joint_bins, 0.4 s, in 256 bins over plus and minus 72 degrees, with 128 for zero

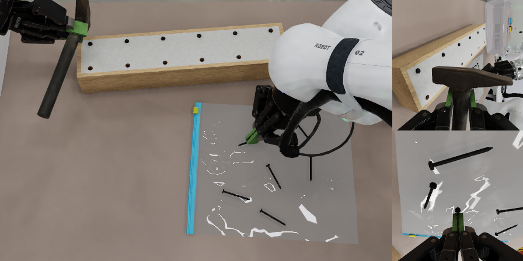R joints 25 3 0 -137 42 136 68, 417 -124 20, -15 44 -89, -95 -32 0, 2. L joints -8 12 8 -118 -71 109 49, 570 187 136, 3 -89 -46, -14 -46 87, 23. Camera 15 -10 854, 45 -1 -89, -1 -100 0

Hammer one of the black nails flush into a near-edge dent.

128 114 128 130 131 121 90 1 128 128 128 128 128 128 128 0
